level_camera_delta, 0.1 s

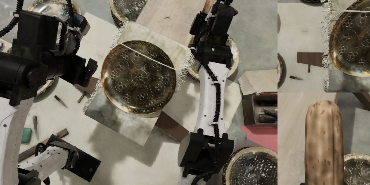R 225 697 414, 13 58 80, 96 13 -25, 35. L -157 571 218, 23 88 42, 88 0 -47, 94. Camera 1039, 0 98 22, 100 0 0

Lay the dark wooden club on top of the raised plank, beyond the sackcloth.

R474479528511507511495 L500500500
